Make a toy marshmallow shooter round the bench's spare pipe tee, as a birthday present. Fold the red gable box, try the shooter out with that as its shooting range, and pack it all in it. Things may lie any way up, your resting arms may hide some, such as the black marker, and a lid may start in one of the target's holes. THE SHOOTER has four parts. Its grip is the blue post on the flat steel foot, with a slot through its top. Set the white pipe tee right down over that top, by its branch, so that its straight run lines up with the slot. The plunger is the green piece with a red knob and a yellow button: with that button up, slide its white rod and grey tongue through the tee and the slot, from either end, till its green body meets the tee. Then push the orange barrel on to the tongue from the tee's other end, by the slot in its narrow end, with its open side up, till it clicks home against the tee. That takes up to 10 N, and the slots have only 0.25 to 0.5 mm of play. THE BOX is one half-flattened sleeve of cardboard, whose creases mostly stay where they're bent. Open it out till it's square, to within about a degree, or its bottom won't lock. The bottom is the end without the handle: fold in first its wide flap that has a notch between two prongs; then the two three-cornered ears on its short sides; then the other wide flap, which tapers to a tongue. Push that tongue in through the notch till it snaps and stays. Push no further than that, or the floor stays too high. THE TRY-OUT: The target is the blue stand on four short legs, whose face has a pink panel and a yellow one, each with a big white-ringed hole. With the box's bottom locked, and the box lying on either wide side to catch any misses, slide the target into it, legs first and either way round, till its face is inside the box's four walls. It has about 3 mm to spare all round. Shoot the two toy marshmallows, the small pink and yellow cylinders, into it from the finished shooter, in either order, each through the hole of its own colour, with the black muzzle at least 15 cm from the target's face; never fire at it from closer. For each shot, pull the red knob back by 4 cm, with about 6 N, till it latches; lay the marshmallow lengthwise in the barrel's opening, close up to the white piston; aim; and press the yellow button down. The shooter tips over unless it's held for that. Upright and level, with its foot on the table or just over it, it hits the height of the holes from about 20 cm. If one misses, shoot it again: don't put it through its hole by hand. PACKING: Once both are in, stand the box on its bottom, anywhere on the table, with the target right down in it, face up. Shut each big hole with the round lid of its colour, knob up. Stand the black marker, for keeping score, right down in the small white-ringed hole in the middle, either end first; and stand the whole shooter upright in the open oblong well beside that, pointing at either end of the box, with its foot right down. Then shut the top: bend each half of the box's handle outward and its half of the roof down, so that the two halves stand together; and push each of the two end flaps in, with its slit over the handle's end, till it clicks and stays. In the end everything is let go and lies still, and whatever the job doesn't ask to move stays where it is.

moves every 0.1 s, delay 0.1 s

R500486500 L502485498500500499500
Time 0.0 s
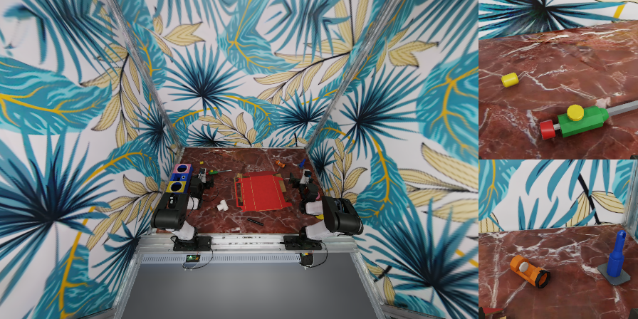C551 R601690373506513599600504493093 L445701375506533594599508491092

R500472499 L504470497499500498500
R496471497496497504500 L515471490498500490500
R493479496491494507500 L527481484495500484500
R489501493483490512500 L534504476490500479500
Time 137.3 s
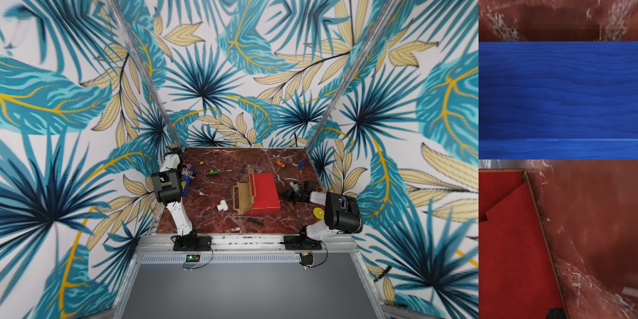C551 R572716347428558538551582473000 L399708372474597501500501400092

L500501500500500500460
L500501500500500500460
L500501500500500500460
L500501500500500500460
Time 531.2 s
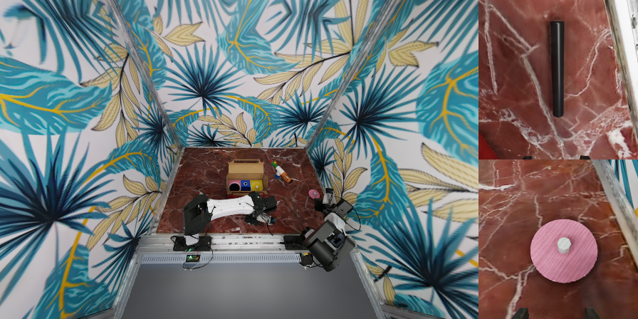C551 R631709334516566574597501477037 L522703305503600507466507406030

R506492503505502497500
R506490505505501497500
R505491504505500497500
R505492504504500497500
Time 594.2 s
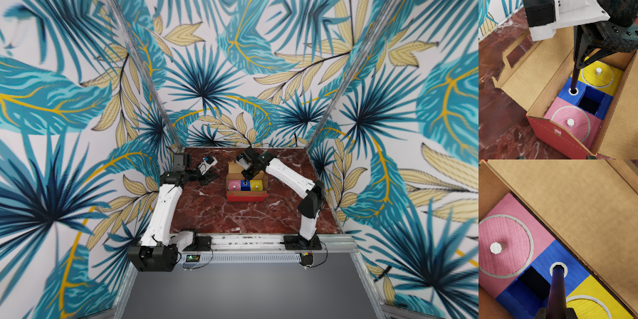C551 R513677359475593526570500571012 L474650346573552543551500414038

R502507500498501498490
R502504500
R502503500
R502503500
R502503500
R502503500
R502503500
R502503500
R501503500
R501503500
R501503500
R501505501
R500507502498501499490
R500507502
R500506502
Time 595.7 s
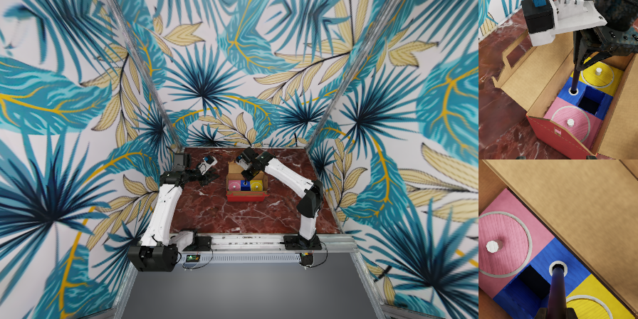C551 R513679359476594524570499571012 L474650346573552543551500414038

R501503501
hold
hold
hold
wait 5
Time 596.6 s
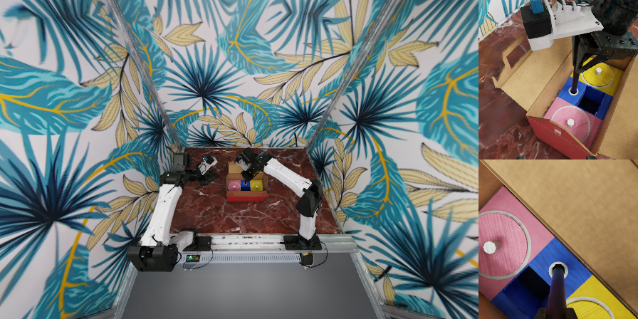C551 R513680359477594524571500571012 L474650346573552543551500414038

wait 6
R500502500
R500504500
R500506500
R500507500
R499506501
R500506500
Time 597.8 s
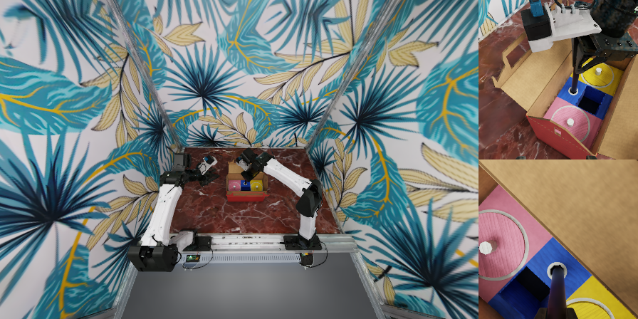C551 R514682359478595523571500570012 L474650346573552543551500414038

R500505500
R500505500
R500503500
hold
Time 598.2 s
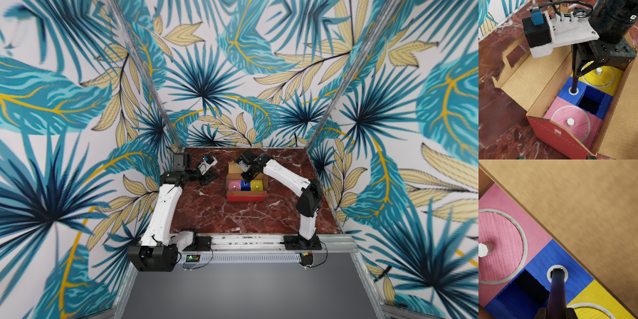C551 R514685359478595523571500570012 L474650346573552543551500414038

R500498500
R500497500
R500497500
R500497500
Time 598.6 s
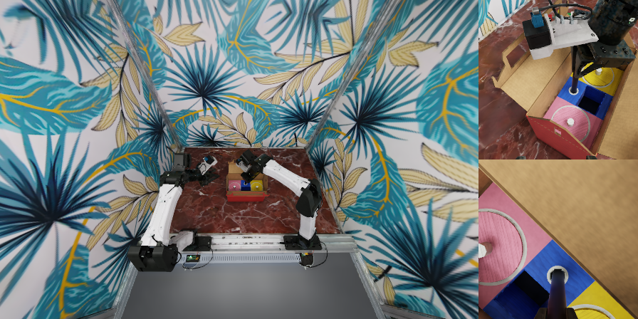C551 R514685359478595523571500570012 L474650346573552543551500414038

R500497500
R500497500
R500497500
R500496500
R500496500
R500496500
R500496500
R500500500
R500505500
R500508500
R500508501
R500507501
R500507500
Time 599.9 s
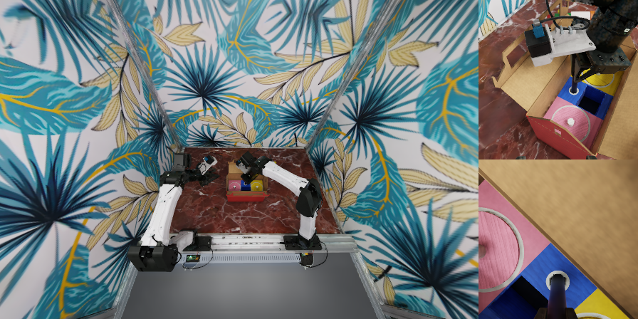C551 R513690359478595523571500570012 L474650346573552543551500414038

R500503500
R500502500
R500502501
R500502501
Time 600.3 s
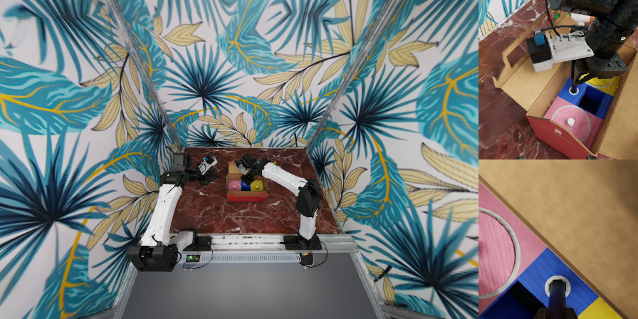C551 R514693359478595523571500570012 L474650346573552543551500414038

R500503501
R500504500
R499504500
hold
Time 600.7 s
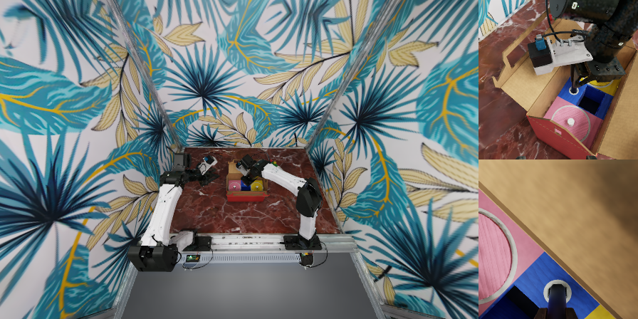C551 R514695359478595523571500570012 L474650346573552543551500414038

R500498501
R500498501
R500498501
R499498500
R499498500
R500498501
R500498501
R500498501
R499498500
R499498500
R499498501
R500498501
R500498501501499500518
R500498501501499500518
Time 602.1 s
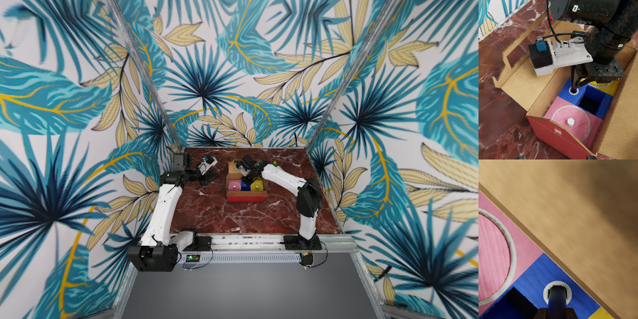C551 R514696359478595523571500570013 L474650346573552543551500414038

R499498500501499500514
R499498500
R499498500
R499498500
R499484500
R499470500
R499457500
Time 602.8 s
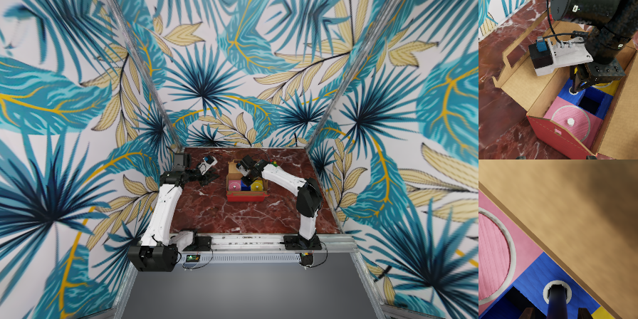C551 R514695359478595523571500570029 L474650346573552543551500414038

R498449501
R501452498502499502500
R504456495502499503500
R505457494504499504500
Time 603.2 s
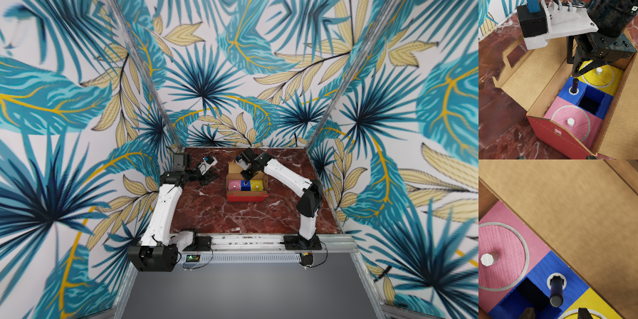C551 R512680361475593527571500570029 L474650346573552543551500414038

R503451496507499507500
R515445506506501506500
R527443515503502504500
R536457521500503502506
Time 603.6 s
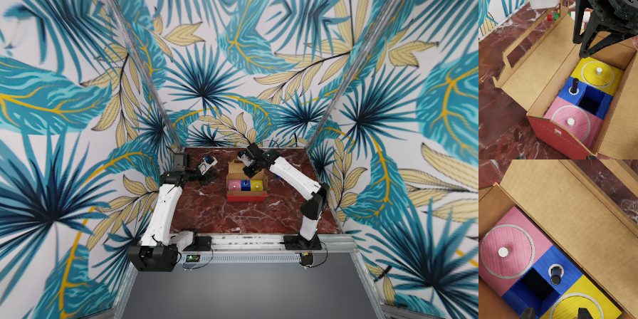C551 R515666361469590532572499570029 L474650346573552543551500414038

R541478520497503499506
R538502514492501496500
R523510507492498497500
R521507509494498499507
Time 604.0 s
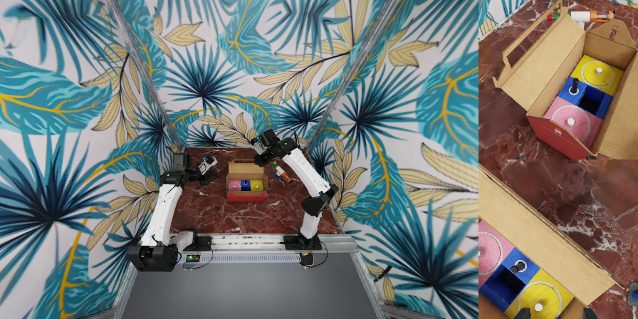C551 R529654369470588537577499563034 L474650346573552543551500414038

R525506511495498500507
R531503516496500501500
R523502514497500501500
R522502512498499501505
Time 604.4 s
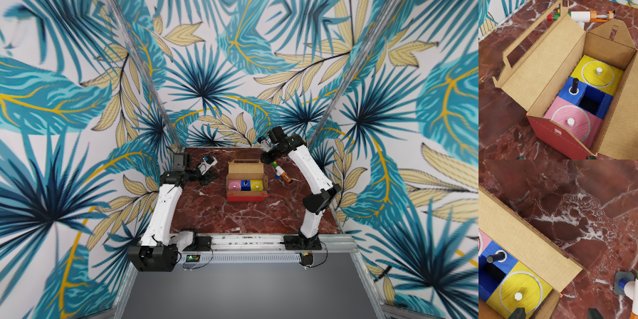C551 R540654373472589535579501561040 L474650346573552543551500414038

R522504511497498502505
R530505514497499502500
R525505512497500502500
R525506511497500502507
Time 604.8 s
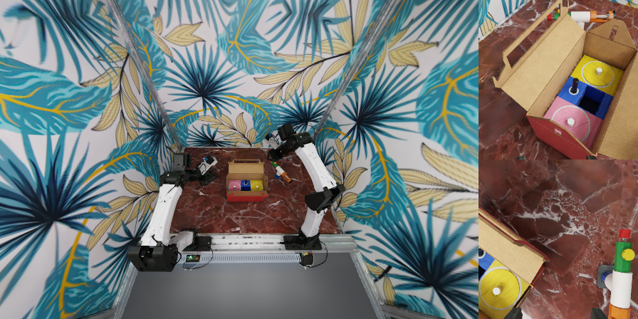C551 R551654378472589536582502558045 L474650346573552543551500414038

R524507510498499503507
R530509512498499503500
R525510510498499503500
R524514509498499503507
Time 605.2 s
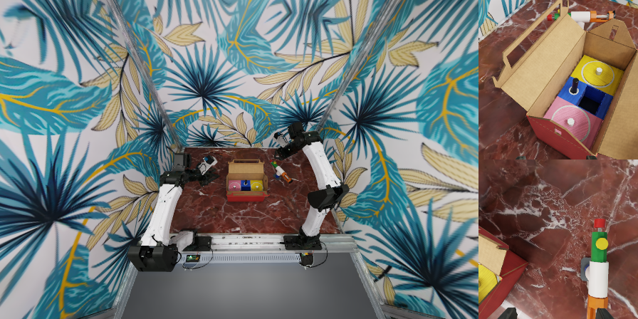C551 R562655381473589536584503554051 L474650346573552543551500414038

R523518508498499503507
R528519509499499504500
R522511508501499504500
R518514506502499504500
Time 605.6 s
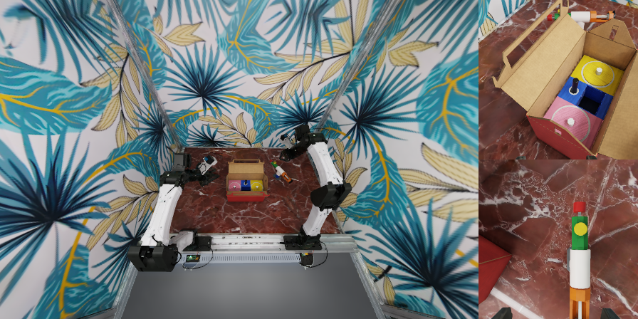C551 R573662383473591533586507551058 L474650346573552543551500414038

R514519504503498504500
R513526502502498504500
R510519505503498504500
R506516506503498503500
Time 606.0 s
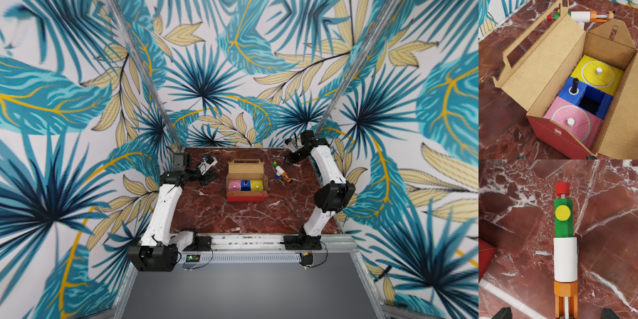C551 R580670382473591532587509549058 L474650346573552543551500414038

R500514504504497503500
R496514501503497503500
R496512500503498503500
R497508502503498503500
